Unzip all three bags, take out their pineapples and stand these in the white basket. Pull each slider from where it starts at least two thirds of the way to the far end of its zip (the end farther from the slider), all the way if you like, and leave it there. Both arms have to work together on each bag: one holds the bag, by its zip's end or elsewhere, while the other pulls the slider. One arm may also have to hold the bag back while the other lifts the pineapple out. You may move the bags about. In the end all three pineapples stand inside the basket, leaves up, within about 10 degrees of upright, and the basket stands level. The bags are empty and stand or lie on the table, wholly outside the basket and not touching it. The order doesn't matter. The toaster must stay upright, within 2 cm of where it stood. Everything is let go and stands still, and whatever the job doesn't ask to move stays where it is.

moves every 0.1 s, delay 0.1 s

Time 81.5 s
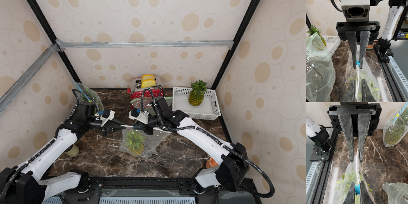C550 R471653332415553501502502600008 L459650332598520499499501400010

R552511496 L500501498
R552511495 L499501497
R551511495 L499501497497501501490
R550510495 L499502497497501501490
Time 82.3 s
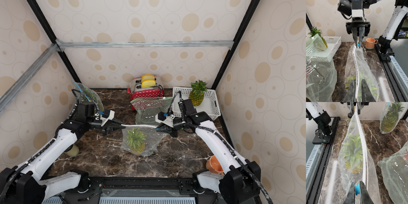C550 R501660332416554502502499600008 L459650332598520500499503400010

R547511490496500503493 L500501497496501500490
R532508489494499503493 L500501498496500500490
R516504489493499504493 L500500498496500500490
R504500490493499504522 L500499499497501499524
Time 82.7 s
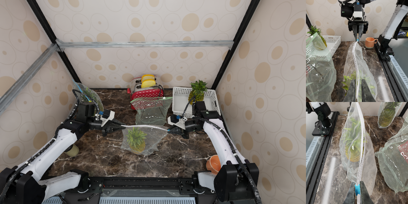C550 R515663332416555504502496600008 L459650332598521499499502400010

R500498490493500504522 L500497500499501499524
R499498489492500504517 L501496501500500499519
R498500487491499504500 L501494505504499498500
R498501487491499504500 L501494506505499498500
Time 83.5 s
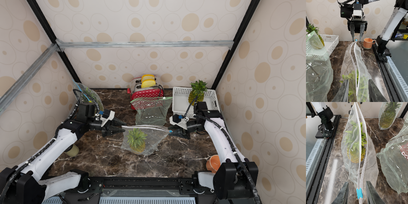C550 R515662331414552502502500600029 L459650331598520497498498400032

R489476498498501489500 L484492502501501504500
R486464500499502484500 L479489501501501506500
R478468503500503480485 L477488497500502507500
R474482503498505478485 L479491491497503508500
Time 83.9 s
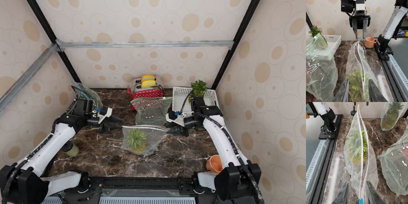C550 R511653330418557500499500600025 L455646334597524499498502400032

R473496505496506478492 L482492488496503507500
R484502510498508483500 L487497488495502506500
R489502512500510485485 L490499488495501505500
R489499512502509487485 L491498491496501505500
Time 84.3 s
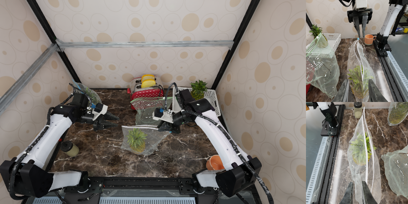C550 R501650329428570495498505600009 L451642333596528497496503400032

R486495511503506488500 L491497495496500506500
R487495511503505489500 L491497496497499506500
R491497511503506490500 L492499495496499506500
R493497509504505492500 L492500495496499505500
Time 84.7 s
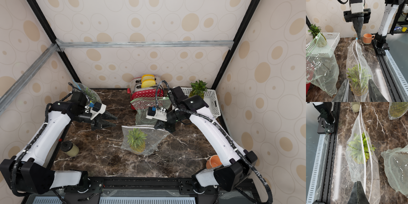C550 R497649330436576496500506600000 L450640333595531496495503400032

R493497508504505493500 L493500497497499505500
R493496509504504494500 L493500498496499504500
R491496509504504494500 L493500498496499504500
R493496509505504495500 L494500498497499504500
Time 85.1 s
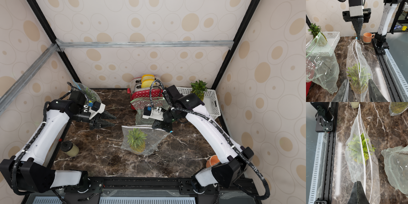C550 R494649330440580496502506600000 L449639333595532496495503400032

R496496508505503496500 L495502497497499504500
R498496508505503497500 L495502497497500504500
R499496509505503498500 L496503497497499503500
R498497509505503498500 L496502497497499503500
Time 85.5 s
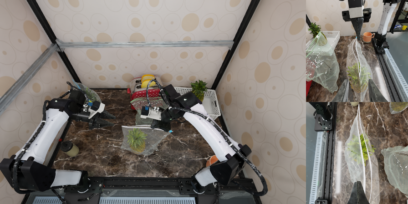C550 R493649330442581496502506600000 L448638333594533496495503400032

R498496508505503499500 L497503497497499502500
R498496507504502499500 L498502497
R498497506504502500500 L499501498
R498498505503501500500
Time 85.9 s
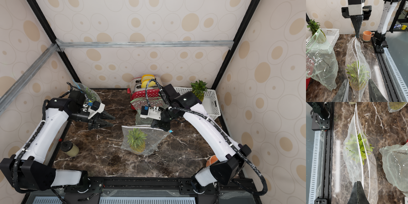C550 R493648331444583499504504600000 L447639332593535496496500400032

R498499503
R499499502
hold
hold
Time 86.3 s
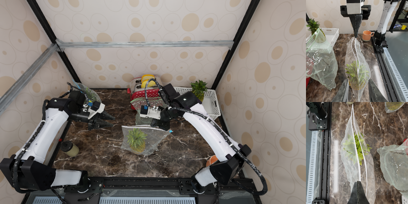C550 R493648332444583501505502600000 L447639332593535496496499400032

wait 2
R495511500500499499500
R490521501500500497500
R491522500499500496500
R495525500498501497500
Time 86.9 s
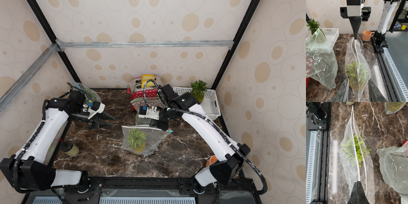C550 R491650332444583501504501600000 L447639332593535496496499400032

R498524502
R500525500
R500521500
R501516499
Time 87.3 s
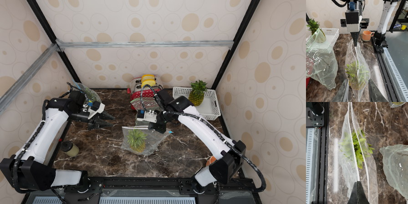C550 R490658333447585499505504600000 L447639332593535496496500400032

R501509498
R502507497
R502506497
R502508496
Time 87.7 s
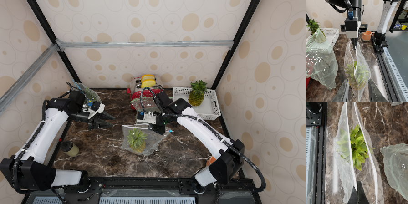C550 R489661333446584500505503600000 L447639332593535496496500400032

R502509495
R502509495
R502506496
R503502496
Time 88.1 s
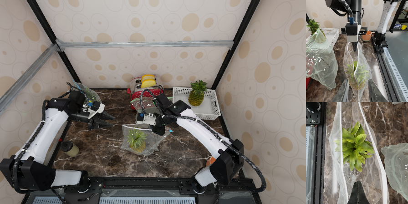C550 R489664333446584500505503600000 L447639332593535496496500400032

R503500496
R504500495
R504501495
R504501495
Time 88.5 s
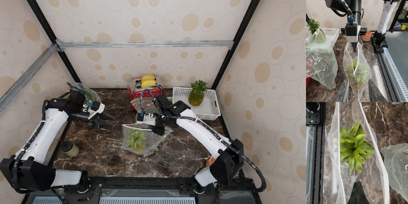C550 R488664333446584500505503600000 L447639332593535496496500400032

R503500495
R502500497
R501501498
R501502499
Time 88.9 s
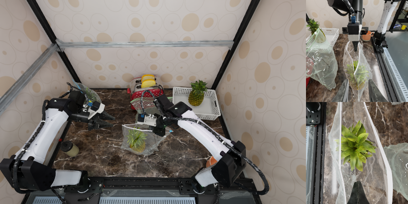C550 R489664332446584501505502600000 L447639332593535496496500400032

hold
hold
hold
hold
R500500500500500499540
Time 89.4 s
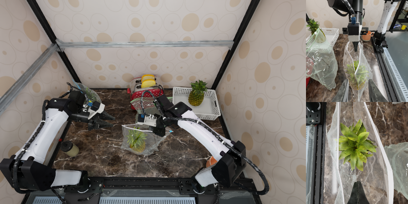C550 R489664332446584501505503600000 L447639332593535496496500400032

R500500500500500500540
R500500500500500500540
R500500500500500500540
R500500500500500500540
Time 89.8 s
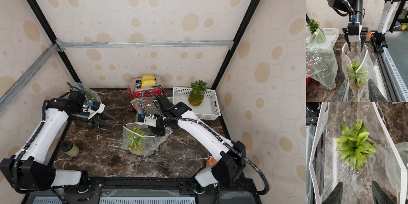C550 R489665332446584501505502600057 L447639332593535496496500400032

R500500500500500500522
R500500500500500500506
hold
hold
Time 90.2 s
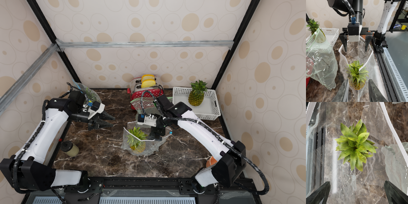C550 R489665332446584501505502600088 L447639332593535496496500400032

hold
R490505500
R480510500
R472516501500500500489
R470520503500500499489
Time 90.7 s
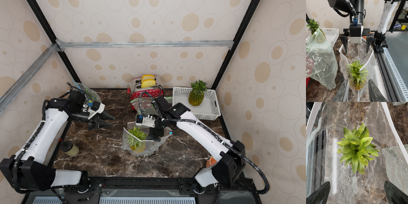C550 R486665331446584501504502600085 L447639332593535496496500400032

R477518506500502499494
R480516507500502500490
R482513508500502500490
R482514507500502500494
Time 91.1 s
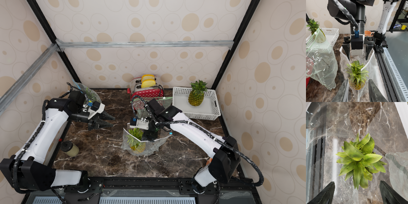C550 R480669331446584500504502600070 L447639332593535496496500400032

R483514506
R487509506
R489509506501501500492
R490510506500501500492
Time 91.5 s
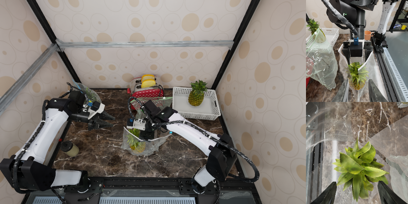C550 R476671331446584500504502600065 L447639332593535496496500400032

R489512505
R489513505
R489513504
R491511504
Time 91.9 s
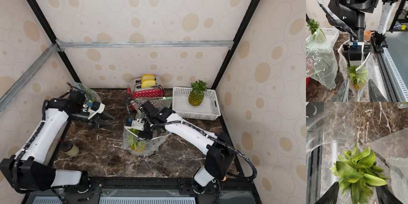C550 R474673332446584501505502600060 L447639332593535496496500400032

R493510504
R496509504
R496509504
R497509503
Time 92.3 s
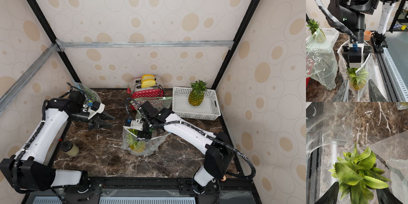C550 R473673332445584501505502600060 L447639332593535496496500400032

R497509503
R497508502
R499505501
R499502500
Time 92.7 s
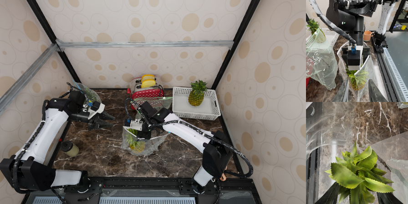C550 R472675332446584501505502600060 L447639332593535496496500400032

hold
hold
R500500500500500501515
R500500500500500502515
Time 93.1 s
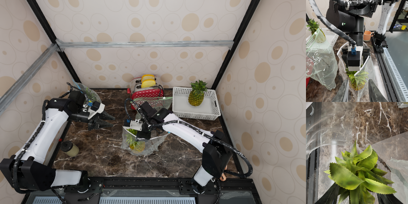C550 R472675333446584501505502600063 L447639332593535496496500400032

R497500500500500505510
R494498500500500508500
R494496500500499507500
R492491501501499510500
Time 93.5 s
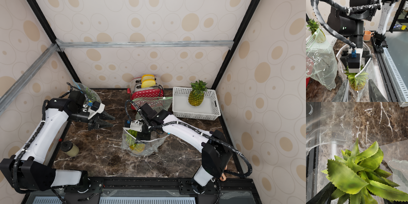C550 R471678332445584501505503600076 L447639332593535496496500400032

R490489501501500512500
R492489500501500510500
R494487501501500508500
R496484502502500507500
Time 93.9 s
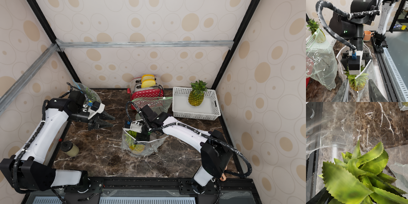C550 R469680332441581500505503600076 L447639332593535496496500400032

R498485501502500506500
R499486500501499505500
R500486500501499505500
R499488500501499504500
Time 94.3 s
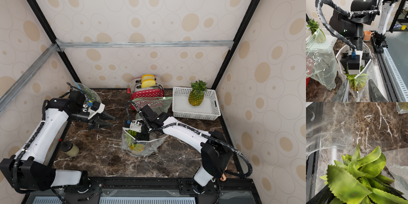C550 R469678332439579501505503600076 L447639332593535496496500400032

R499491499501499503500
R499495500
R500498501
hold
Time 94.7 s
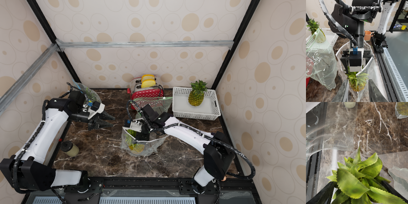C550 R468676332437578501504502600076 L447639332593535496496500400032

hold
hold
hold
R499499502500501501487
R497499502500500503487
